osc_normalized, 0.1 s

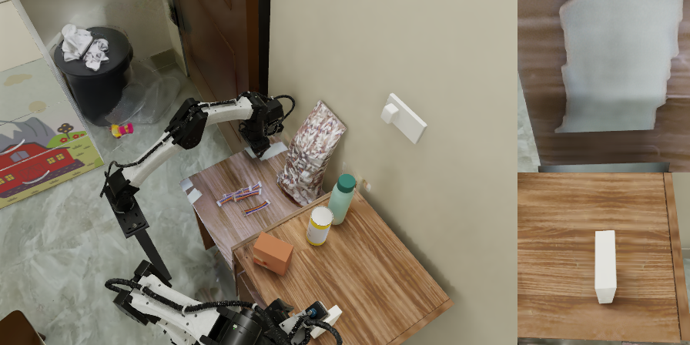R 220 -416 401, 71 3 -70, 4 -100 0, 94. L 508 254 44, 0 0 -100, -2 -100 0, 61. Camera 46 -520 1285, 28 46 -84, 85 -52 0

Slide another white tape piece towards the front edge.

[0.000, 0.000, 0.000, 0.000, 0.000, 0.000, -1.00, 0.000, 0.000, 0.000, 0.000, 0.000, 0.000, -0.15]
